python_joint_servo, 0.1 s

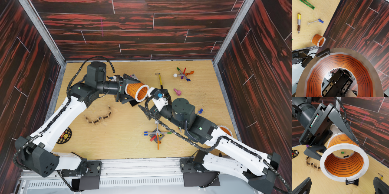R joints 53 55 53 -10 7 -6, 230 -35 339, 68 70 -22, 73 -67 13, 92. L joints -27 81 77 -27 51 -93, 280 14 334, 11 -94 -33, 51 -23 83, 77. Camera -108 -8 936, 50 -3 -86, -3 -100 1
right.servo_j([0.929, 0.968, 0.929, -0.178, 0.121, -0.106])
right.gripper.move(0.092)
left.servo_j([-0.478, 1.414, 1.343, -0.477, 0.891, -1.617])
left.gripper.move(0.077)

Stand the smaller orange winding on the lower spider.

right.servo_j([0.913, 1.008, 0.954, -0.151, 0.115, -0.110])
right.gripper.move(0.093)
left.servo_j([-0.477, 1.419, 1.342, -0.480, 0.892, -1.612])
left.gripper.move(0.037)
